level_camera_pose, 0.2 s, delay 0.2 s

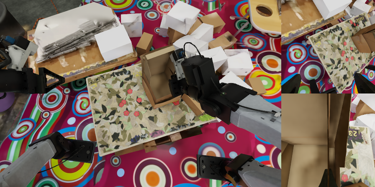R 119 492 244, -26 73 63, 92 0 38, 2. L -288 399 193, 44 80 40, 90 -40 -20, 91. Camera 613, -1 94 34, 100 2 0
R530623311474573563592500538002 L428600298544580540590460480091

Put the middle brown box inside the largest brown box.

R531630309476576560593500538001 L428600298545580540590460480092
